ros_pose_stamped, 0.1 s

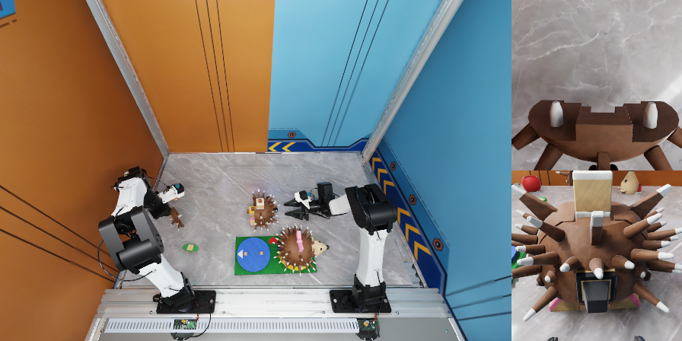R 350 -79 55, 0 98 -17, 100 0 1, 44. L 299 425 115, 11 -13 -98, -74 -67 1, 7. Camera -124 56 884, 65 0 -76, 0 -100 -1
right_pose: {position: {x: 0.3498, y: -0.0792, z: 0.0551}, orientation: {x: -0.540, y: -0.544, z: -0.456, w: 0.452}}
right_gripper: {position: 0.0438}
left_pose: {position: {x: 0.2990, y: 0.4248, z: 0.1147}, orientation: {x: 0.911, y: -0.403, z: 0.079, w: 0.039}}
left_gripper: {position: 0.0068}

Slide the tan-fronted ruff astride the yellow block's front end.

right_pose: {position: {x: 0.3497, y: -0.0792, z: 0.0549}, orientation: {x: -0.540, y: -0.544, z: -0.456, w: 0.452}}
right_gripper: {position: 0.0439}
left_pose: {position: {x: 0.3170, y: 0.3906, z: 0.1243}, orientation: {x: 0.891, y: -0.445, z: 0.080, w: 0.037}}
left_gripper: {position: 0.0000}
